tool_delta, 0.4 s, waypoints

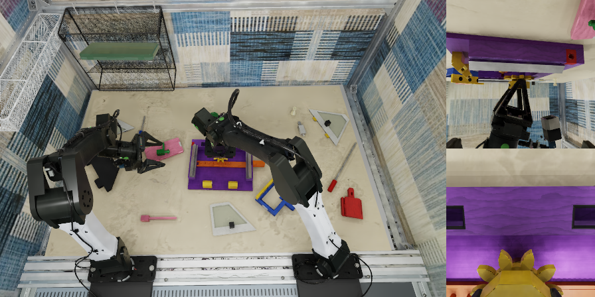R -23 841 479, -1 96 26, 100 2 -4, 42. L -229 784 443, 80 57 18, -21 -1 98, 78. Camera 898, -2 86 51, 100 2 0

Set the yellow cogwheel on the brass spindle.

R498501506498499500458 L500500500500500500501
